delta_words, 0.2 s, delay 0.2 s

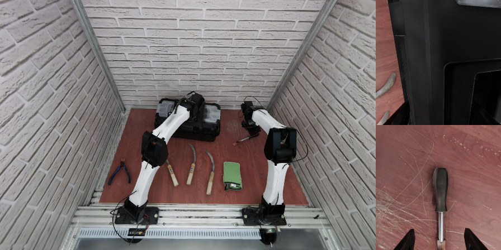R 425 784 602, 40 90 20, 41 2 -91, 60. L 7 702 605, -9 89 45, 13 -43 89, 74. Camera 878, 1 77 64, 100 -2 0

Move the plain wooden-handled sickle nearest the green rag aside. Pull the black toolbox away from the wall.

R right 13 down 26 away 4 tipnear 1 open 1 L right 26 down 17 near 13 tipnear 2 cw 3 close 28
